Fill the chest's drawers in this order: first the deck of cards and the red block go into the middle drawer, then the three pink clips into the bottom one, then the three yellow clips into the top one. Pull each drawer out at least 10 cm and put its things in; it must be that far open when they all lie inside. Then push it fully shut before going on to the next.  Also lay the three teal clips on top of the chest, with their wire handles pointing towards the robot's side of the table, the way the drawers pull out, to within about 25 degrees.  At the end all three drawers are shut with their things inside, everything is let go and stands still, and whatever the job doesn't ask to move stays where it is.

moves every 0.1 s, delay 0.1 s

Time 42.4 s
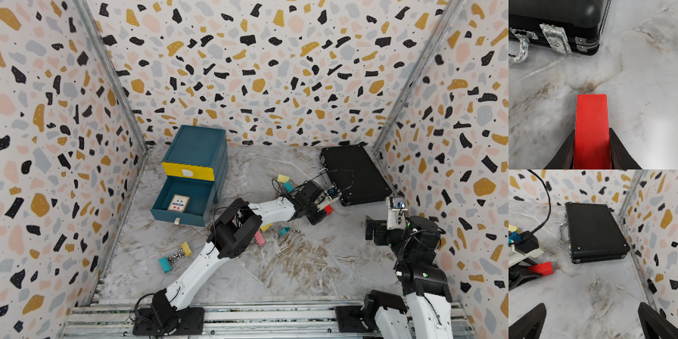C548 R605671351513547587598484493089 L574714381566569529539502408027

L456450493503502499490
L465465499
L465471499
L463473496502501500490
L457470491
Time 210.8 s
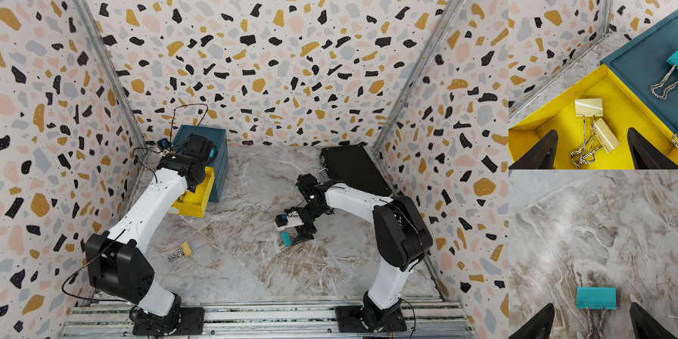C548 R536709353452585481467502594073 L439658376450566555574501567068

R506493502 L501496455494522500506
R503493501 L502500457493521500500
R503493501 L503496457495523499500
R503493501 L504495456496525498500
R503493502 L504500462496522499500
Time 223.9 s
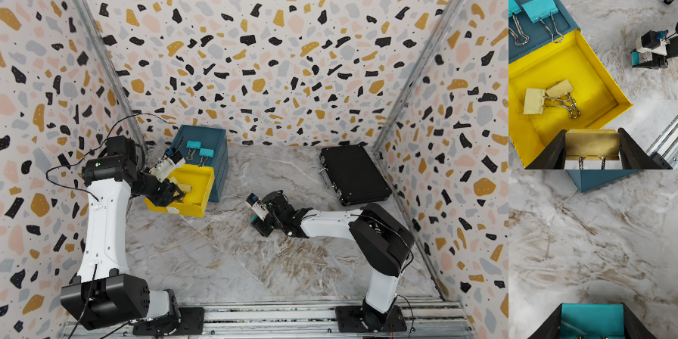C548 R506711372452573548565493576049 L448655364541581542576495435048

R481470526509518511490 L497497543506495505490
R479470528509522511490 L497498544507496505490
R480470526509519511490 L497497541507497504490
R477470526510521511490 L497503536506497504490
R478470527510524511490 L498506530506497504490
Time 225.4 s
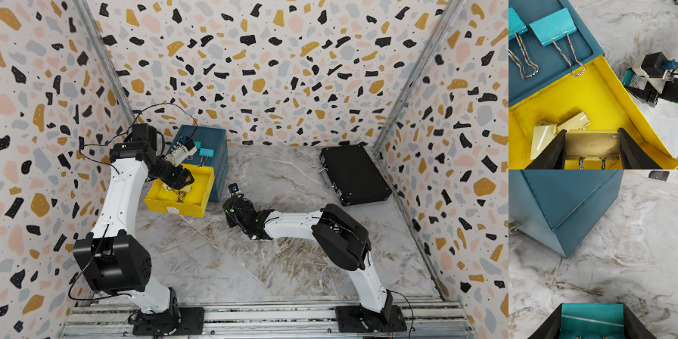C548 R487708383471561574593498538049 L451661379539582542577496436048

R495483511506505505490 L495499510504498503490
R495482511506504505490 L495499510504498503490
R496483511506504505490 L495499510504498503490
R495482511506504505490 L495499510504498503490
R495480511506504506490 L495499509504498503490
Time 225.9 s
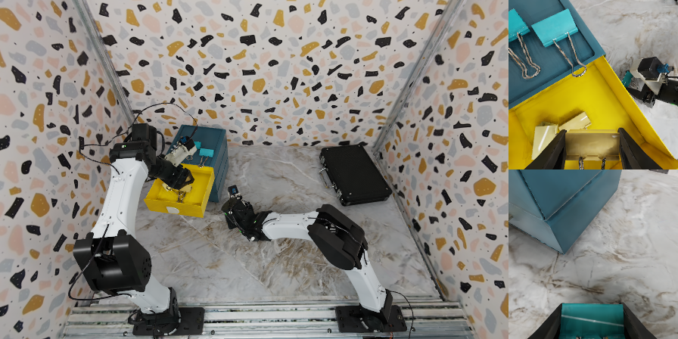C548 R487711382472562573593497537049 L450661380538581544577498437048

R495478511506504506490 L497500506502499502490
R495476511507504506490 L498500504
R495476511507504506490 L499500502
R495476511507504506490
R494477510506503506490
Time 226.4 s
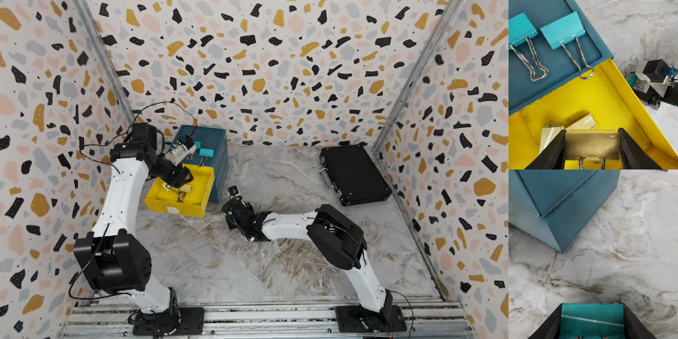C548 R487712383473562574593497537049 L450661381537582545578499437048

R494477510506503506490 L499498501
R494477510506503506490 L499498501
R494477510506503506490 L500498501
R494477510506503506490 L500498501
R494478510506503506490 L500498501
R495481508505502505490 L500498501
R498487505503502503490 L500498501
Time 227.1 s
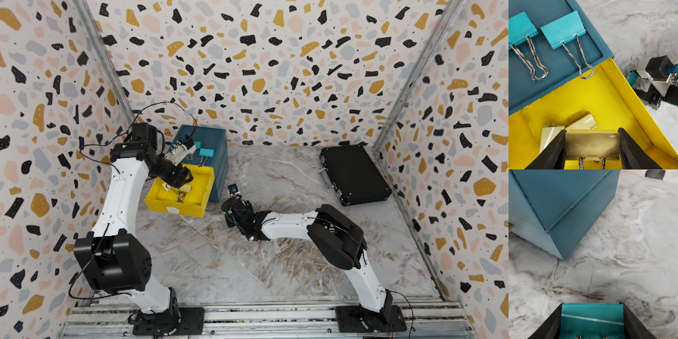C548 R486708384472558576594499535049 L450661381537582545578500437048

R500491503 L500498501
R500492502 L500498501
R499492502 L500498501
R500493502
R499493502
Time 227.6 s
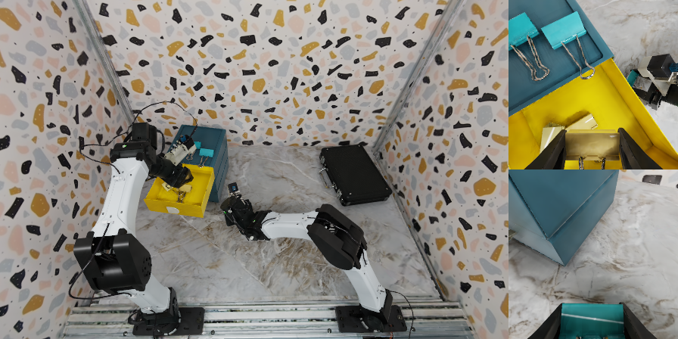C548 R486708385472557577594500534049 L449661381536581545578500437048

R500493502
R500494501
R500494501
R500494501
R500494501
R500494501
R500494501
R497499503502500502490 L501505507503499500490
R495503504503500504490 L502510514505498501490
R495516503503500503490 L505522517504499500490
R498531502 L507531515
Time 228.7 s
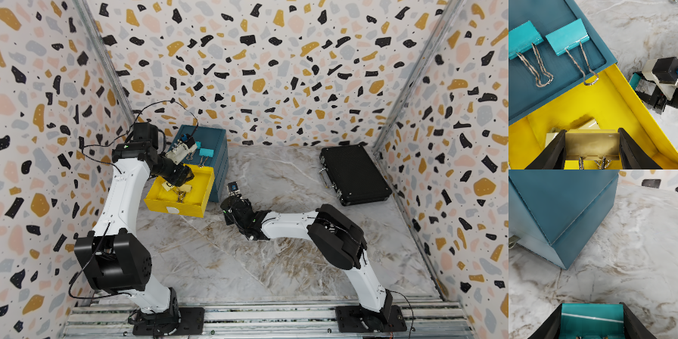C548 R484706386470554579594502534049 L450663384536580548578503437048

R502540499500500497490 L508537513
R505542497499499496490 L508540512499498500490
R505532497499499496490 L507537509
R504524497 L505532508499498500490
R504519497499499497514 L503525505499499500490
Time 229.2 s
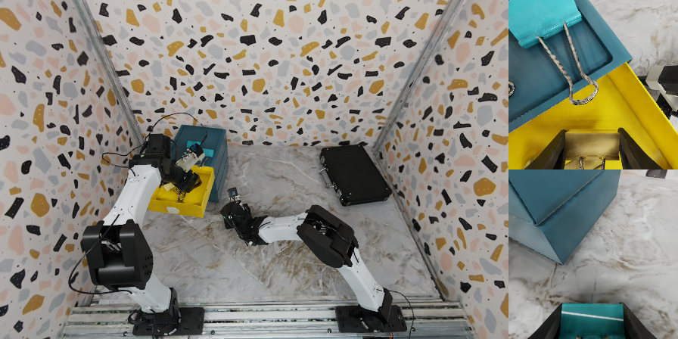C548 R484715386471554579594502533049 L454677387536581547577502437048

R505519496498499496512 L502521503498499499490
R506518496498499496511 L501516499498499499514
R506518496498499496500 L501515496496499499514
R506518496498499496500 L501513494496499499513
R506518496498499496500 L501511495496499499500
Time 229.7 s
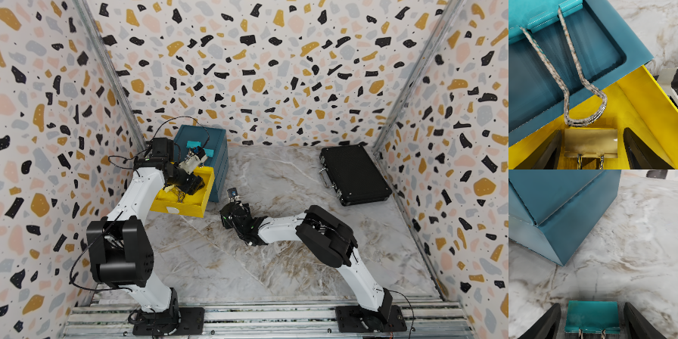C548 R483715387470553579594503533061 L454679390536580548578503437061

R506518496498499496500 L501510494496499499500
R506518496498499496500 L501510494497499499500
R509513494496499494500 L500510494497499500500
R509503494496499493500 L500510494497499500500
R507482494497500496500 L499505487494500499500
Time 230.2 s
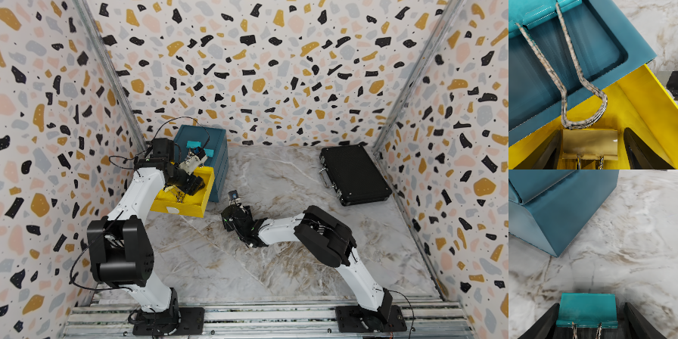C548 R485720385473556578594500533061 L455680389536580548578503437061

R506464495499500499500 L499501479491501499500
R505452495 L498498475490501499500
R511447489 L496482478493501499500
R518450482501500503500 L493468481497500499500
R525458476 L491457483500500498500
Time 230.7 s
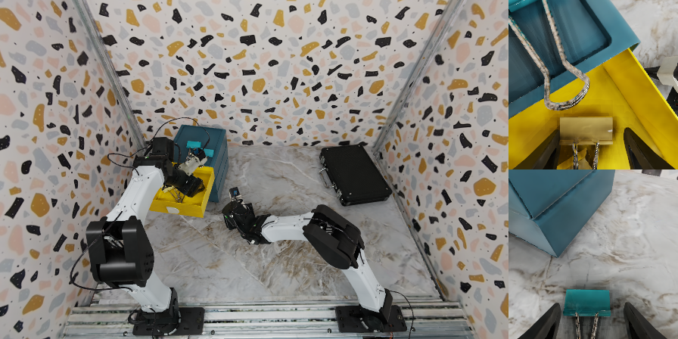C548 R489710382473557577594498534061 L454677386536583542577499437061

R518470482 L492468484
R520472482 L492469478502498497500
R524472479 L492469473504496496500
R531470474 L490463472506495496500
R530466473501502502500 L490468464508492494460
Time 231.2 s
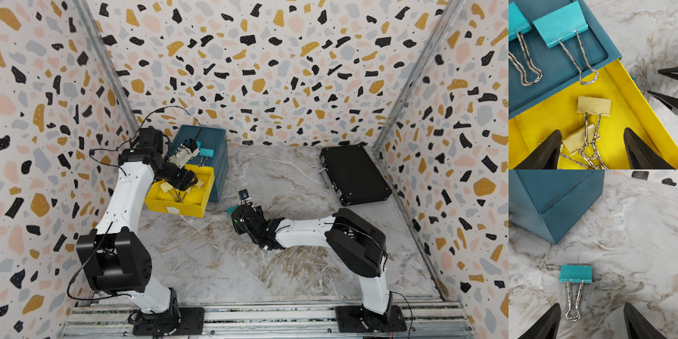C548 R498704373474559576594497535061 L450663382534580550580503440061

R529467474501503503500 L492480456507491493460
R531473473501503502500 L493491450506490492465
R526481480 L496495463505492493485
R528484479 L494497468507491493494
R530485476 L492500469509489493500
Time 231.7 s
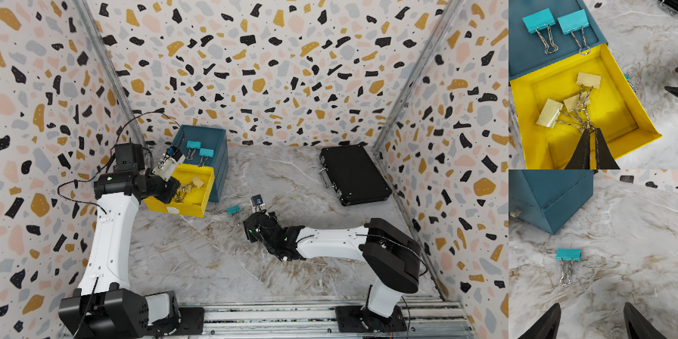C548 R507697364473557577594498534061 L446656367531572562586505450004

R533485472 L490503465510488493500
R531484473 L491507466513486492500
R529485476 L491514469514485492500
R525490482500502502500 L493518477511487492500
R521492485 L495520484509489493500
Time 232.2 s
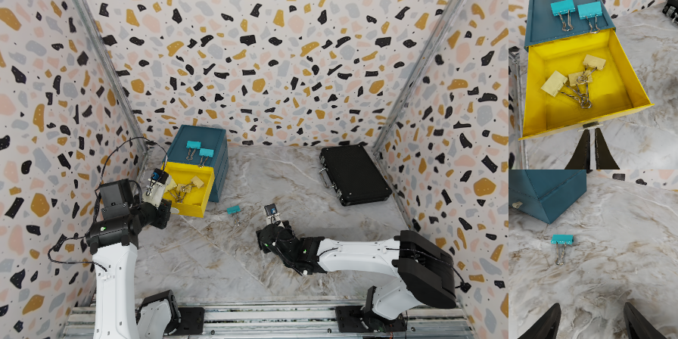C548 R518694354473557577594498534061 L441662351521562576595505469004

R517492488 L496519490509492494500
R515492489 L497523491507493494500
R513492491500501501500 L498518493506494495500
R511492494 L499512495506496496500
R510493495 L499510496505496497500
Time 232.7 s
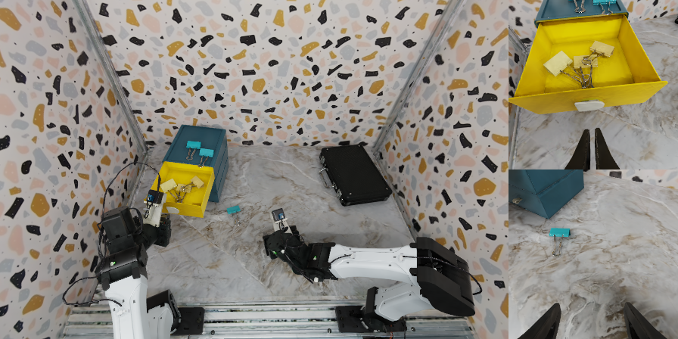C548 R522693350472557577594499534061 L440669347516555582598503478004

R508493495 L499511496504496497500
R508494495 L500511496503497497500
R508493496 L499510497503497497500
R508493497 L498510497503497498500
R507493498 L499510497503498498500
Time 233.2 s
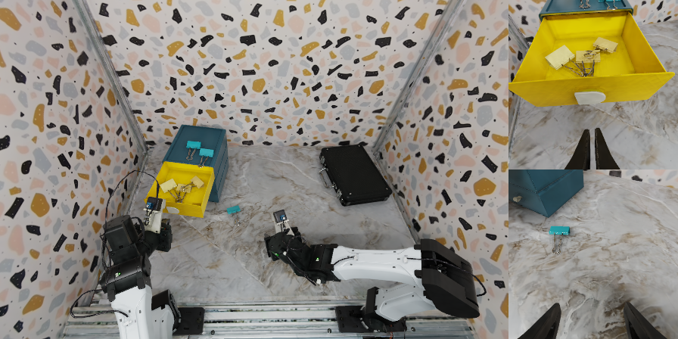C548 R523693349472558577594499535061 L439672345514552584598502483004

R506493498 L500510497503498498500
R506494498 L500507498502499498500
R506494498 L500504499
R506494498 L500503500
R506493499 L501503500
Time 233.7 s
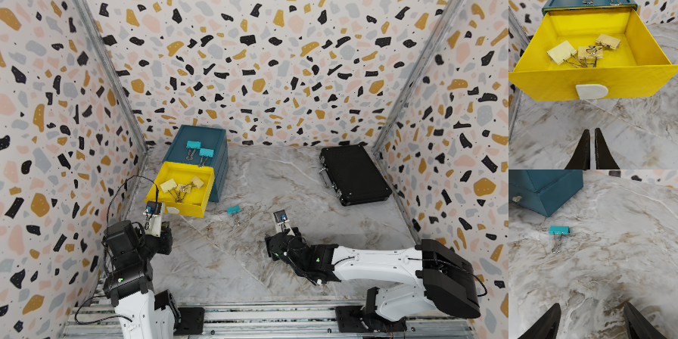C548 R523693349473558577594499534061 L439674344512551585599502484004

R505493499 L501503500
R504494499 L501503500
R504496499 L501503500
R504496499 L501503500
R503496499 L501503500
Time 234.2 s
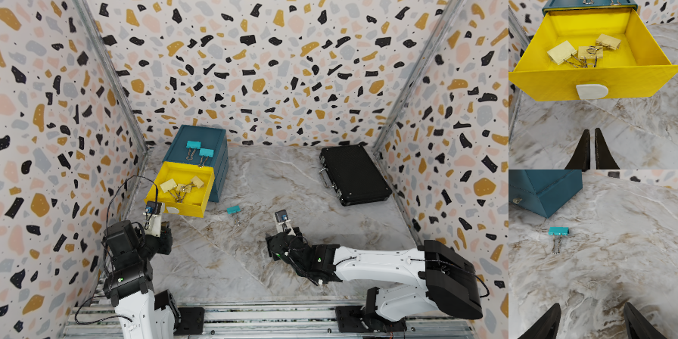C548 R523693349473557577594499534061 L439674345513551585599502484004

R503496499 L501503500
R503496499
R503496499
R503496499
R503496500
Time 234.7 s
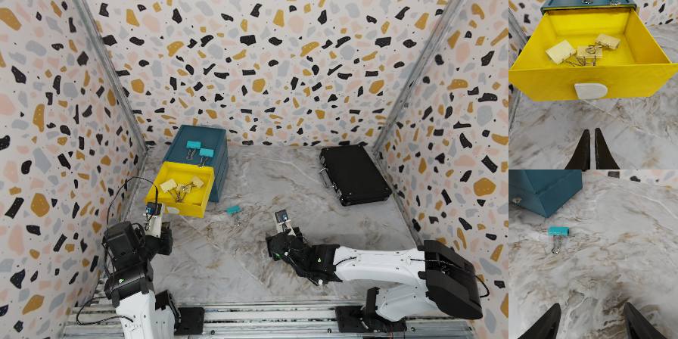C548 R523693349473557577594499534061 L439675345513550586599501484004

R503496500
R502497500
R502499500
hold
hold
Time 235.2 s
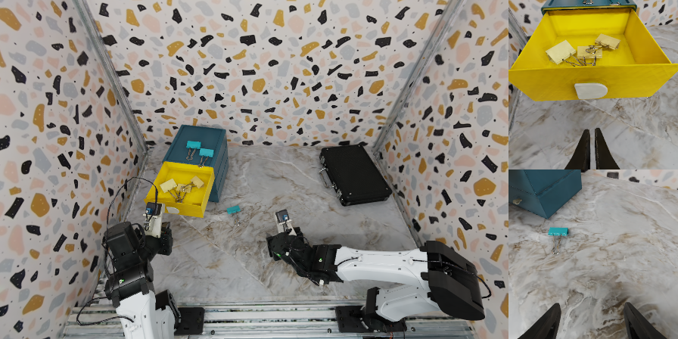C548 R524692348473557578594499534061 L439675345513550586599501484004

hold
hold
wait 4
L497496511502497501500
L494491523504494501500
L497491533504494501500
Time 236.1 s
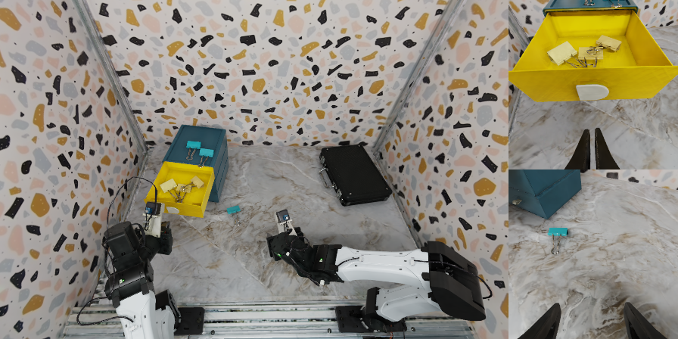C548 R524692348473557578594499533061 L440674346513548587599501484004

L497493539503494501500
L497494543503494501500
L497493547504494501500
L498491549504495502500
L499487551505496502500
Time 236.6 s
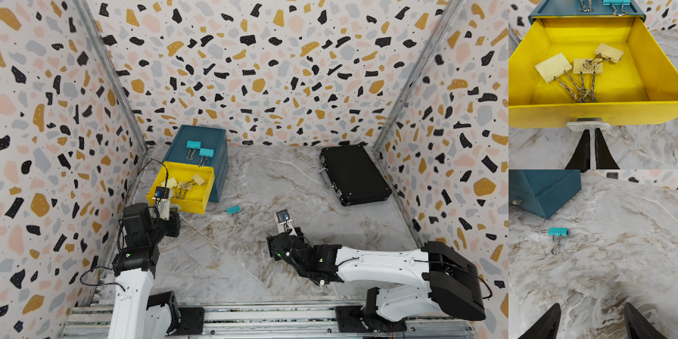C548 R524692348473557578594499533061 L443678361514552584599498484004

L498481542507496502500
L499478543508496502500
L501479545507497502500
L501480541506498502500
L501482542506498502500
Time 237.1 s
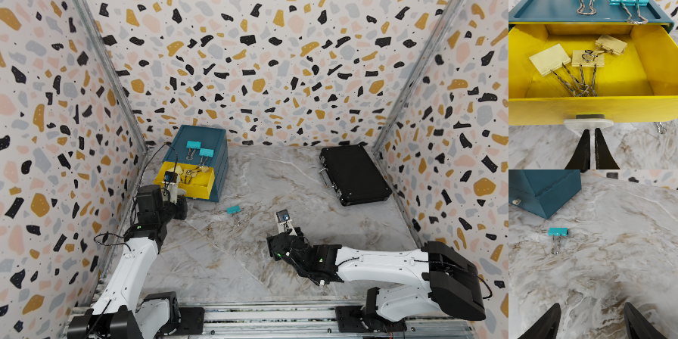C548 R524692348473557578594499533061 L444679376514554583599498484004

L502484543505498503500
L502485545505498503500
L502485543504498503500
L501486534505497502500
L500486530505497502500
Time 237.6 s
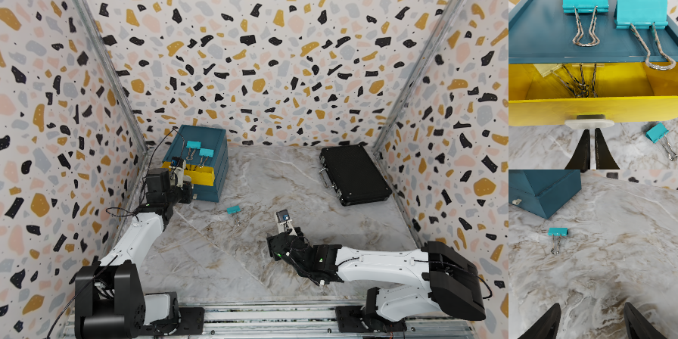C548 R524692348473557578594499533061 L446679389514554583599498484004

L500487525505497502500
L500487523504498502500
L499487518504498502500
L499488513504498502500
L499489510504498502500
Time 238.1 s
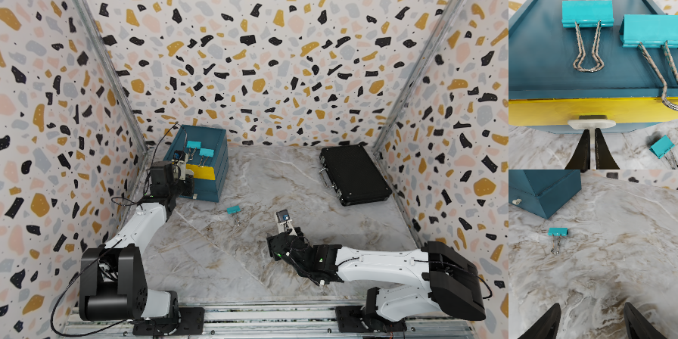C548 R524692348473557578594499533061 L446678394514553584599499485004

L499489509503498502500
L499490509503498502500
L499490509503498502500
L499493498501499502500
L499496488499499502500
L494498474498496501500
L488502462496492501500
L484507458494489500500
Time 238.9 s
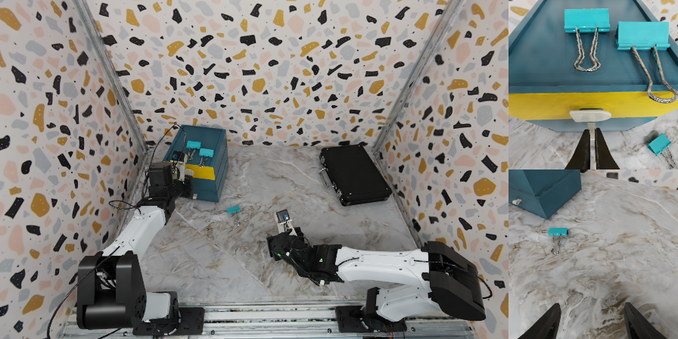C548 R524692348473557578594499533061 L446676388513552584599499486004

L495511461490486500540
L507516463486485500540
L510516471487487500536
L517518473486486501531
L518518474485482502524
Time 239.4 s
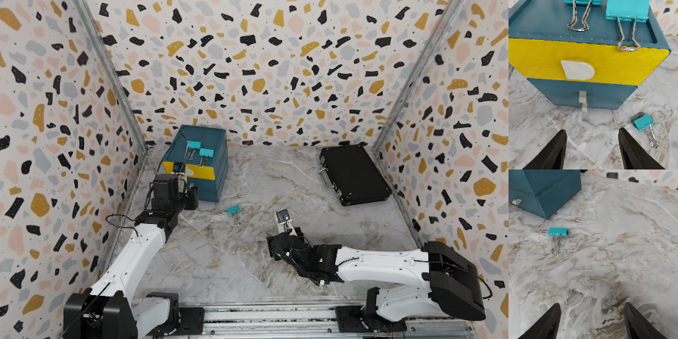C548 R524692348473557578594499533061 L450677377505559580600495497065

L517514478487483503508
L518512483487483502500
L517512489488482502500
L520514490487483502500
L525516493488484501500
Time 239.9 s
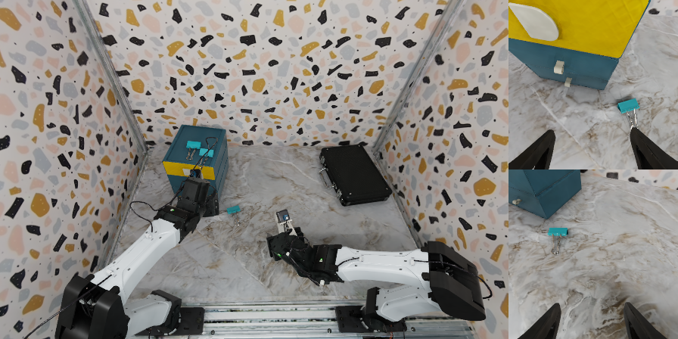C548 R524692348473557578594499533061 L465684370499572569600494508074

L524515496489483501500
L526516499489483501500
L515510499493487502500
L512512505494489503500
L513514510494490504500
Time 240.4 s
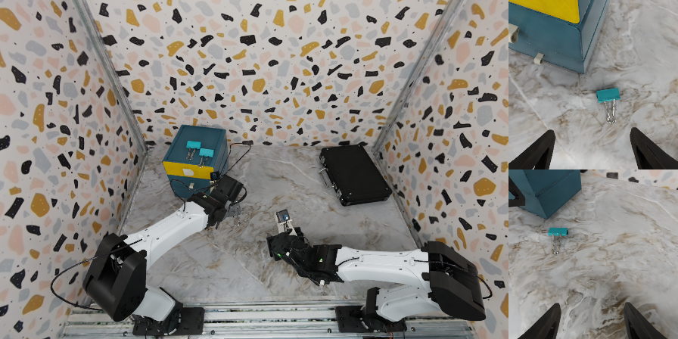C548 R524692348473557578594499533061 L478690370494581559597492521074

L521519518493492505500
L517515513495494506500
L510515513497495506500
L505513513498496506500
L504513516498496506500
